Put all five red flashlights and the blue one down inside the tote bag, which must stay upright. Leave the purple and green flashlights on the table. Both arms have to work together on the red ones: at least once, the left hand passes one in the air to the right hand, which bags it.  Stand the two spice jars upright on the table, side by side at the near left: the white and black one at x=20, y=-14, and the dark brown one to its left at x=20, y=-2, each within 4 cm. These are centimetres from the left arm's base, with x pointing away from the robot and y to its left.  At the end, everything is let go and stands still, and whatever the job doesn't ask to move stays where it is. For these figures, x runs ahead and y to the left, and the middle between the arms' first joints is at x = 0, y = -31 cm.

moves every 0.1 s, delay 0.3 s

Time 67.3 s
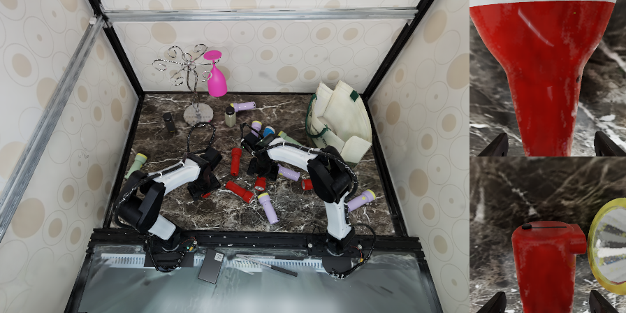C560 R526744362500600500596499473067 L468743345499600499586501551067

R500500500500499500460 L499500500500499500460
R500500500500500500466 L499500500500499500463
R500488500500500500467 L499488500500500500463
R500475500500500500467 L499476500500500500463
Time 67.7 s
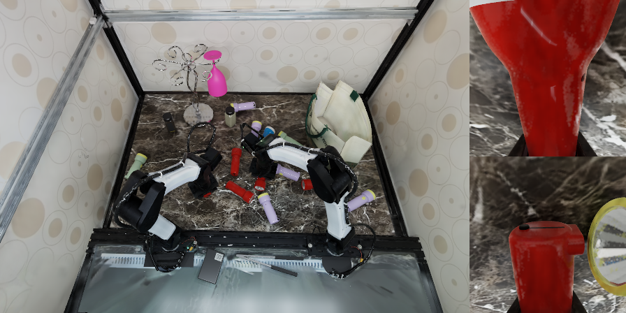C560 R526744362501600500596499473035 L468744344499600499586501551037

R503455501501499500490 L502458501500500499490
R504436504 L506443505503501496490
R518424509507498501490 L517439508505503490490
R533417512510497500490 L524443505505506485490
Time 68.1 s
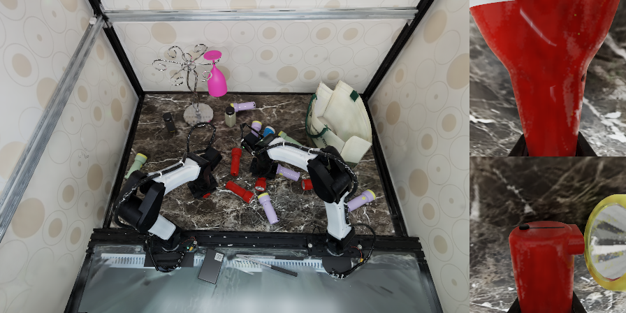C560 R527743362502600498596498473034 L467742344498600497586503551037

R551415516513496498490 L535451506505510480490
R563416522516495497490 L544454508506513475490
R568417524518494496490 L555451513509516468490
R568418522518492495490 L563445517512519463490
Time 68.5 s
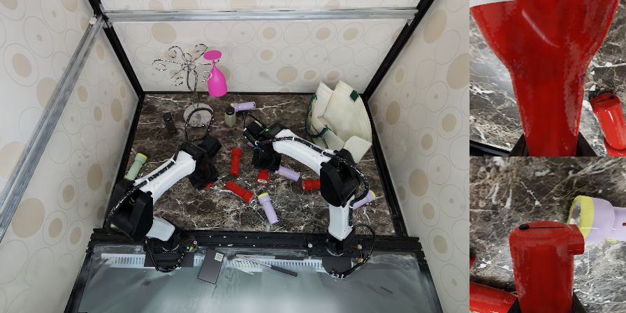C560 R529725364500600503597501475034 L472725347508600502587492550037

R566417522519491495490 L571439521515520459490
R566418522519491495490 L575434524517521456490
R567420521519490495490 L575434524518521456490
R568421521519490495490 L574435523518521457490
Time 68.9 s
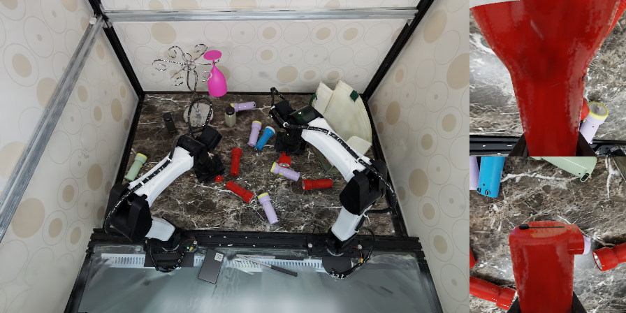C560 R548702371502598519597502478034 L485715350533594502587469539037

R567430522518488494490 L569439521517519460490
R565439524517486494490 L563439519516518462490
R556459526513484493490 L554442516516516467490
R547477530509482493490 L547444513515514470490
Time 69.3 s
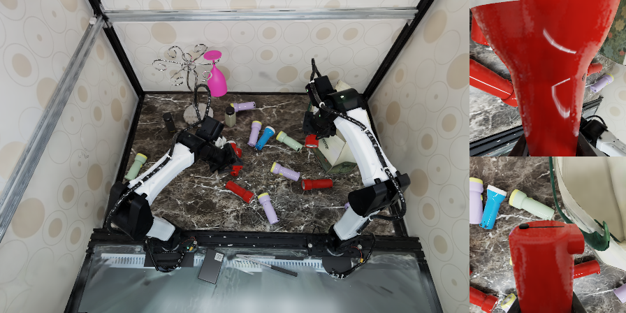C560 R569681380504594535598502483034 L504702356564576503574437523037

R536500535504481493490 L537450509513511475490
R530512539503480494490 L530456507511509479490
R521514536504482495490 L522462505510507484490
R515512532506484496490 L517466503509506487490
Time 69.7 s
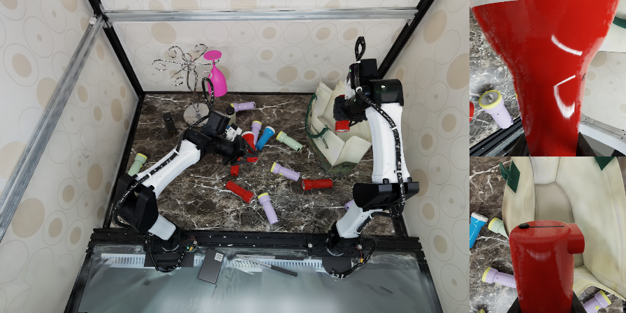C560 R591670387508590544599496491034 L517695360581558500558419512037

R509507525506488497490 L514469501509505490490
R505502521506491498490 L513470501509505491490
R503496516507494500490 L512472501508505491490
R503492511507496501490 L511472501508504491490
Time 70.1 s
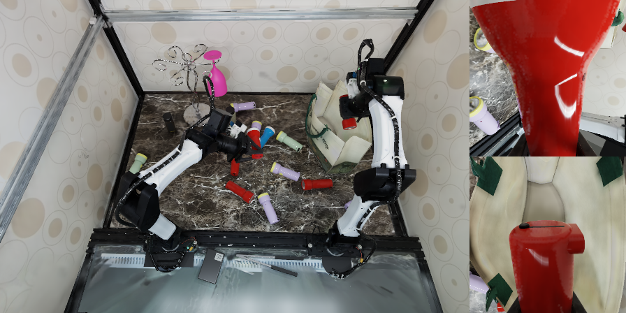C560 R598679395506591540599491506034 L520692361586552499552415509037

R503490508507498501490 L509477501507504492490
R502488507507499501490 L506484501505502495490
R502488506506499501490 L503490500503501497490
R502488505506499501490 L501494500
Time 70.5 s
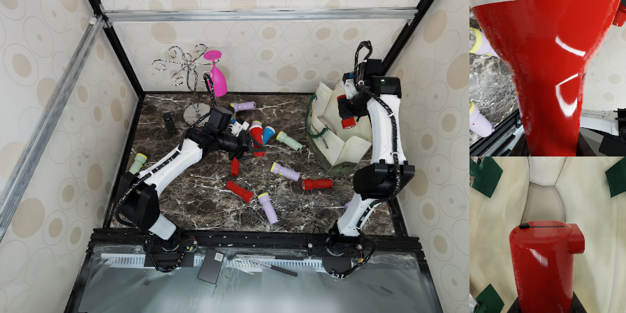C560 R599682398505591540599490512034 L522688361588548498548412505037

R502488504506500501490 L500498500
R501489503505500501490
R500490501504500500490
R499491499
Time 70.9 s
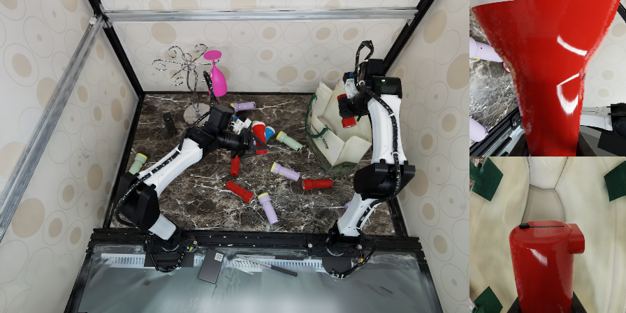C560 R599682400504591542599490513034 L524685361589545498545411501037

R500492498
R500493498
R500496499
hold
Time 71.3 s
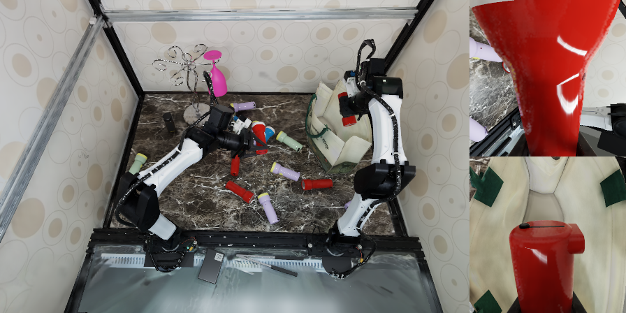C560 R599681400504590544599490513034 L524685361589545498545411501037

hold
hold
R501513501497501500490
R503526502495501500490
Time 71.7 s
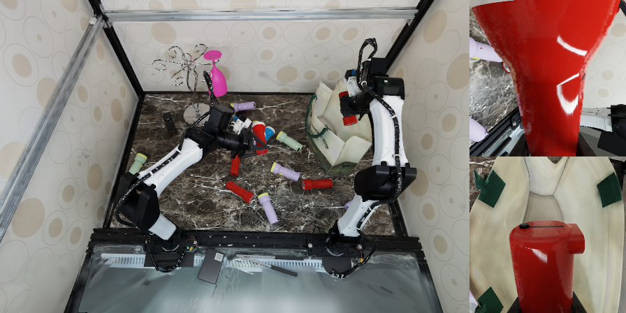C560 R599679400504589546599490512034 L524685361589545498545411501037

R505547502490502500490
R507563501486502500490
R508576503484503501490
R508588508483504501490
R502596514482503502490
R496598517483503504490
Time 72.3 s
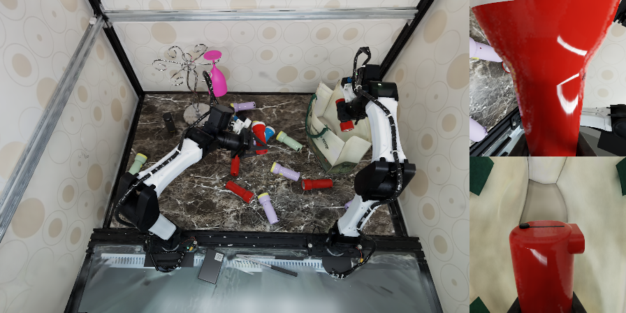C560 R600690400503592539599491513034 L524684361590545498545410501037

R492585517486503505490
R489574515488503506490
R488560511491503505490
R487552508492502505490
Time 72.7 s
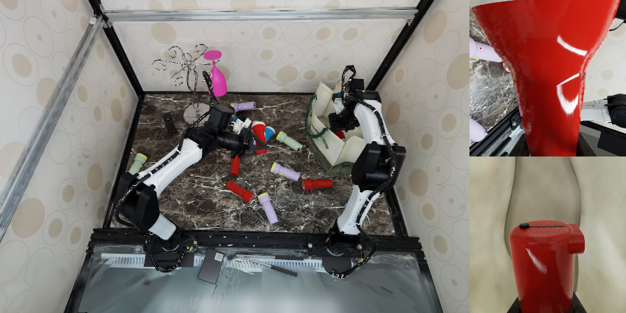C560 R601716404502597523599495512034 L524684361590544498545410501037

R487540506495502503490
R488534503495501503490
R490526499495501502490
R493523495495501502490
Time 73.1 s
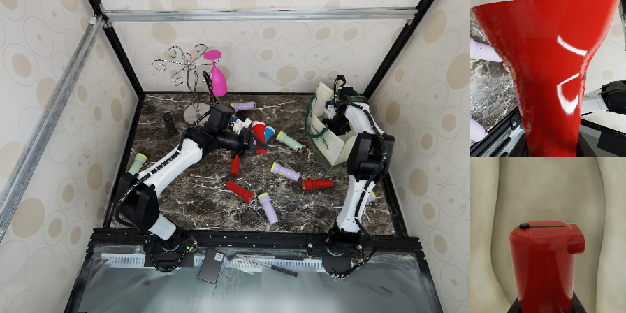C560 R600732408499598517599500510034 L523684361589545498545411501037

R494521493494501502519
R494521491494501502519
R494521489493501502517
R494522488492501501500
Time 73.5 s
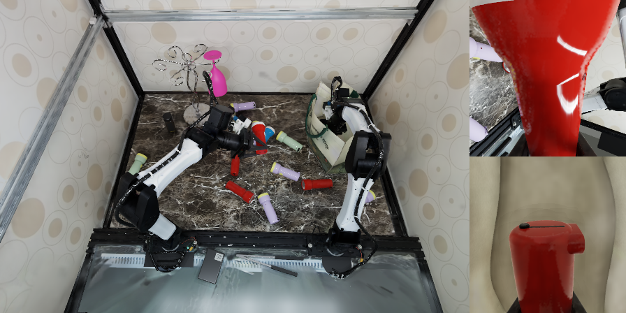C560 R598735411498598519599500510035 L523684361589545498545411501037

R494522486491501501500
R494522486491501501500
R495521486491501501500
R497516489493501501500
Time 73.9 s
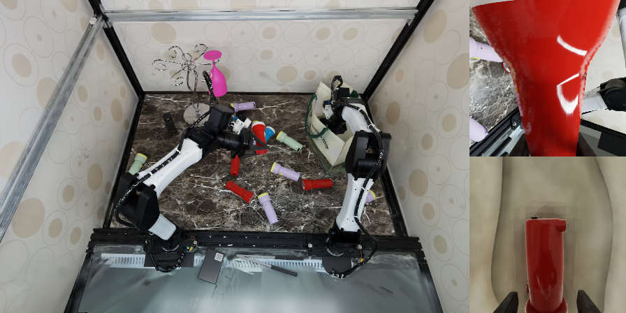C560 R598735412498598521599500510052 L523684361589545498545411501037

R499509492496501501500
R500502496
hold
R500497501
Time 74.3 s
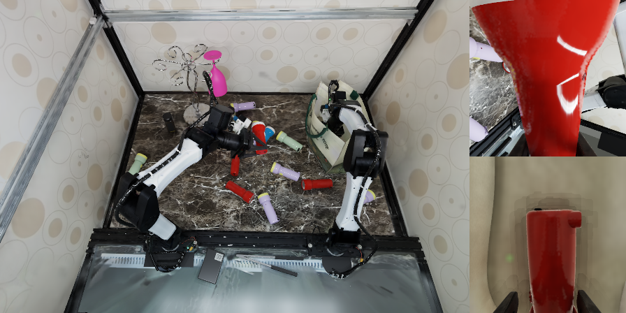C560 R597740410497599515600502509052 L523684361589545498545411501037

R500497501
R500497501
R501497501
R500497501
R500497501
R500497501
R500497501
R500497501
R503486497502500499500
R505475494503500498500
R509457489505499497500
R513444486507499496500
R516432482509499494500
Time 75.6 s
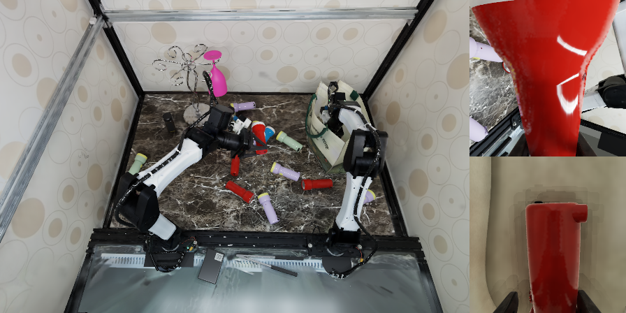C560 R597741409496599514600502509052 L523684361589545498545411501037

R519427479509498493500
R517423479510498493500
R513419482511498493500
R506419490513497494500
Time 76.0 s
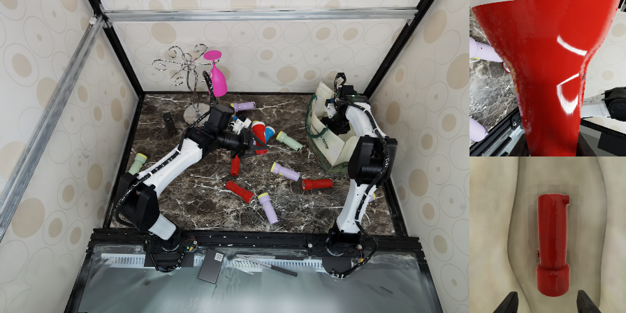C560 R597723406498597522600500510052 L523684361589545498545411501037

R502420494515497496500
R494435491511497500500
R488447488506497503500
R476465484500496510500
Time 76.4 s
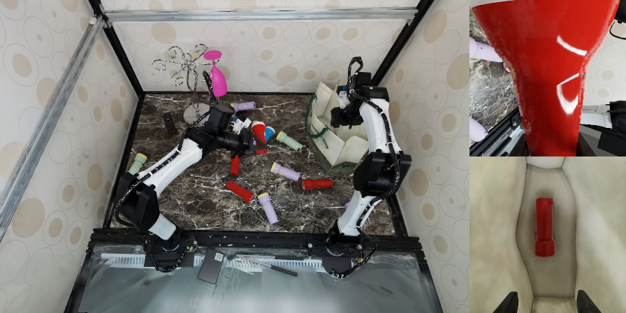C560 R599698401501594534599495510052 L523684361589545498545411501037

R465476481496496515500
R454492477490496522505
R446499474486497527505
R438503472483496533505
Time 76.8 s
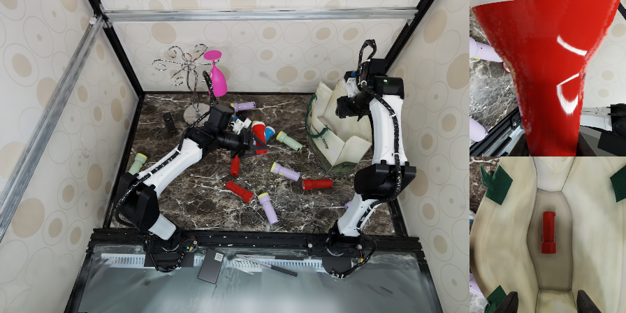C560 R596680398496590543599498512052 L523684361589545498545411501037

R431503470482496536500
R426502468481496539505
R424500466480496540500
R426491467483497540500
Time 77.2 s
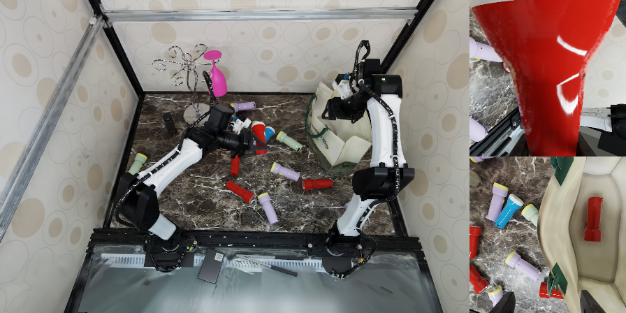C560 R580678391471590532595526515057 L523684361589545498545411501037

R429484470487498540500
R436482476490499537500
R443482481491499534500
R454482489494499529505
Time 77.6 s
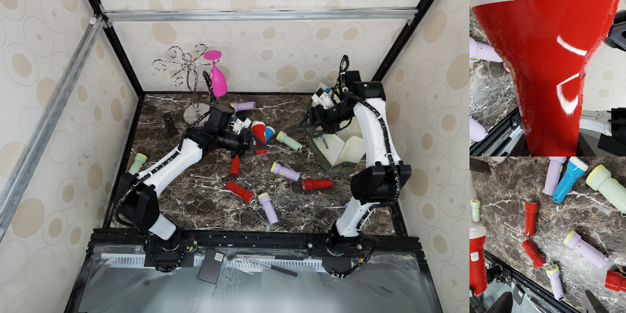C560 R557682380438578511578562507061 L523684361589545498545411501037

R461484493496499525505
R472485497499499519500
R479486499501499515500
R487486502503499510500
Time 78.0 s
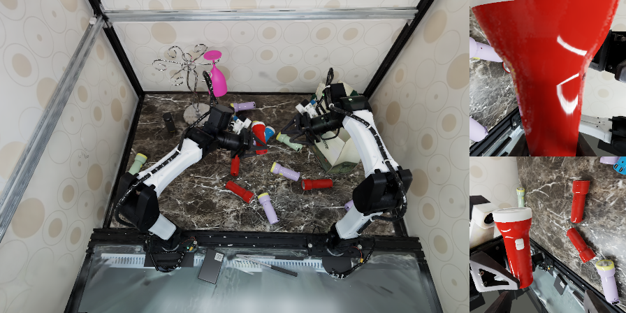C560 R540681372418557502557582498064 L523684361589545498545411501037

R492489502503499507500
R495491501503499505500
R496493500503499504500
R497494500504499503500
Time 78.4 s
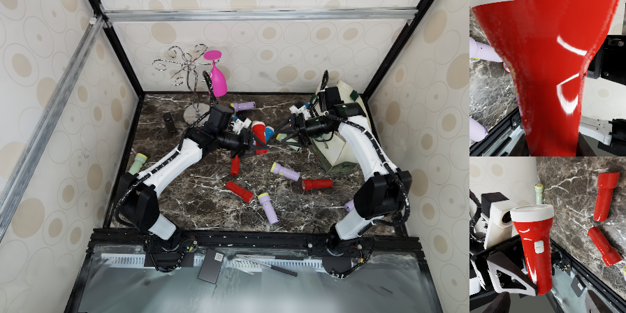C560 R534679371411546501546589495065 L523684361589545498545411501037

R498495500504499502500
R498495500503499502500
R498497500
hold
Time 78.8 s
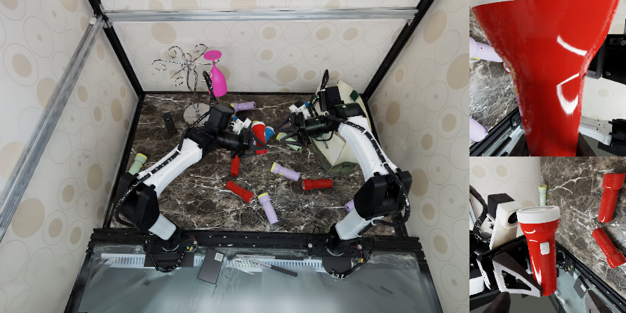C560 R534678372410544502544590495065 L523684361589545498545411501037

hold
hold
hold
R490505500
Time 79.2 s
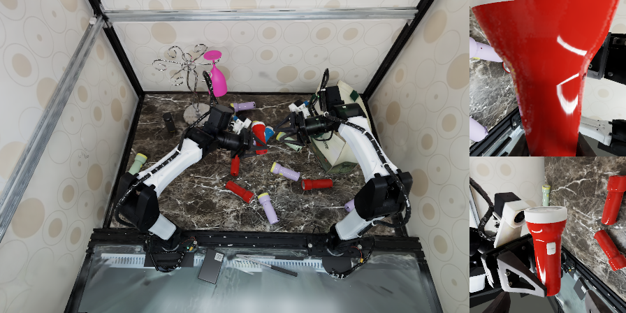C560 R533677372410543502543590498065 L523684361589545498545411501037

R480509499500498500500
R472513500
R470514504501499499500
R472515508
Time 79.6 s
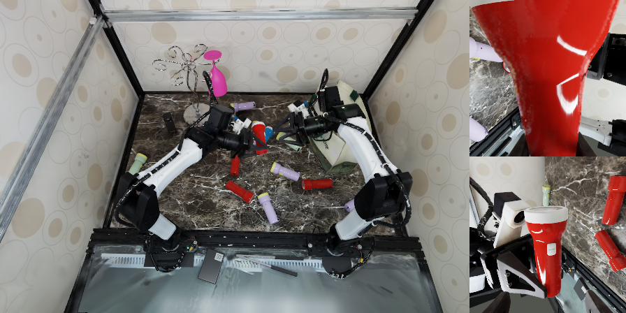C560 R531677371409542501542591498065 L523684361589545498545411501037

R474515510501503498500
R479515512501504498500
R484514513501504497500
R489512510500503497500
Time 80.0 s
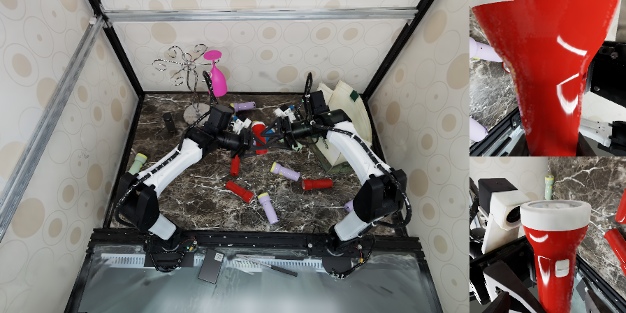C560 R521680369409541496541591500065 L523684361589545498545411501037

R493511509500503497500
R496511507499502498500
R497512507499502497500
R498511506499502497500
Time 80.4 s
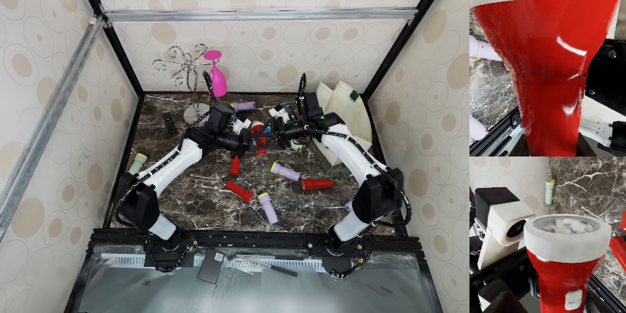C560 R517681370409541499541591501065 L523685361589545498545411502037

R498510506499502497500
R499509506
R500508505
R501504504
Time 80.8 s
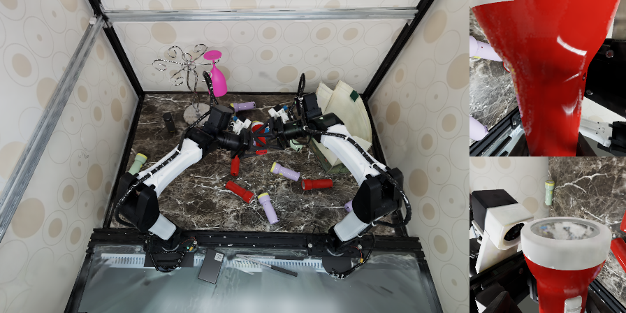C560 R517682370409542499542591500065 L523685361589545498545411502037

R501501502
hold
hold
hold
